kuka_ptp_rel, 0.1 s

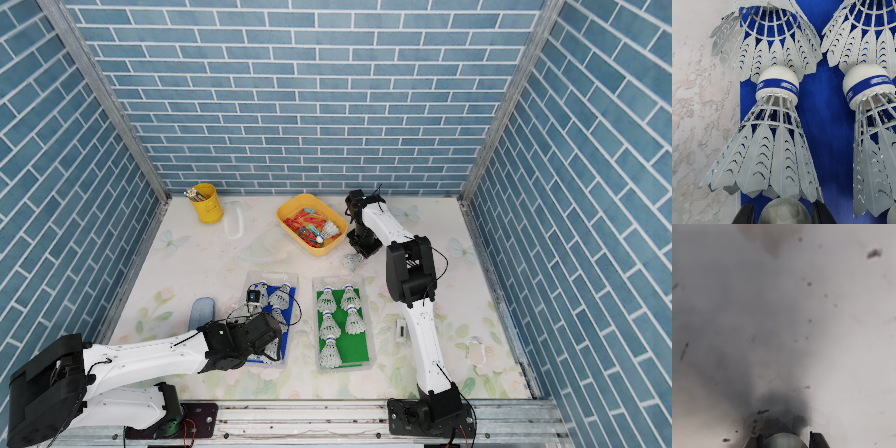R joints 18 142 124 -70 5 67, 470 -172 20, 6 -6 -100, -77 -64 0, 24. L joints -59 75 34 -30 -33 -44, 205 145 54, 62 5 -79, -11 -98 -15, 27. Camera -121 -67 881, 64 -1 -77, 0 -100 1

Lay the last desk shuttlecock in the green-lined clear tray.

R: PTP_REL {A1 0.00, A2 0.11, A3 -0.27, A4 0.37, A5 0.00, A6 -0.10}
R: GRIP(18.7)
L: PTP_REL {A1 0.03, A2 -0.94, A3 0.78, A4 -1.38, A5 0.12, A6 0.04}
L: GRIP(37.6)
